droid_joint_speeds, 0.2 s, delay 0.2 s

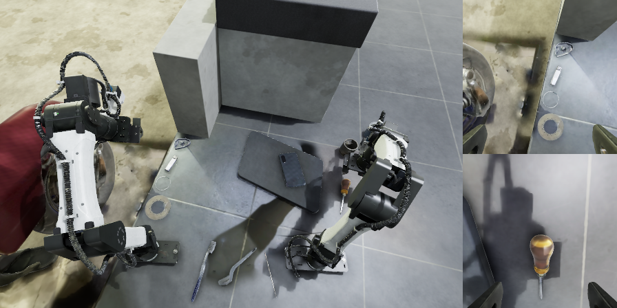R joints -29 100 74 -60 0 -12, 285 -438 93, 5 -3 -100, -29 -96 1, 75. L joints 13 76 99 -83 6 12, 272 327 327, 50 1 -86, 0 -100 0, 94. Camera -144 -11 906, 52 3 -85, 5 -100 -1

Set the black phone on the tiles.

[0.46, -0.02, 0.01, -0.05, 0.01, 0.23, 0.00, 0.00, 0.00, 0.00, 0.00, 0.00, 0.00, 0.00]
